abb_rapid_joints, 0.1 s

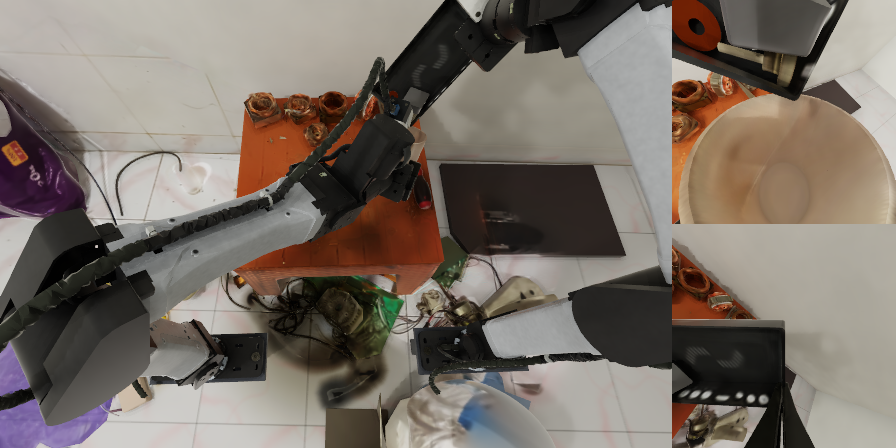R joints 14 94 108 -57 21 -41, 432 -206 356, 75 -18 -64, 41 -63 66, 3. L joints -50 95 64 -5 -8 -19, 323 -103 176, 62 -52 -59, -53 -83 17, 70. Camera 21 24 641, 37 -3 -93, -3 -100 2
T_ROB_R: MoveAbsJ [13.8,93.9,107.9,-56.8,20.7,-40.8], vmax, fine, tool0;
T_ROB_R: g_MoveTo 2.9;
T_ROB_L: MoveAbsJ [-50.3,95.2,64.2,-5.4,-8.2,-18.6], vmax, fine, tool0;
T_ROB_L: g_MoveTo 70.4;

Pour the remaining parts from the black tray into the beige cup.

T_ROB_R: MoveAbsJ [13.8,91.9,108.5,-52.5,21.6,-40.1], vmax, fine, tool0;
T_ROB_R: g_MoveTo 0.0;
T_ROB_L: MoveAbsJ [-50.1,95.5,65.1,-4.2,-9.4,-18.3], vmax, fine, tool0;
T_ROB_L: g_MoveTo 44.9;
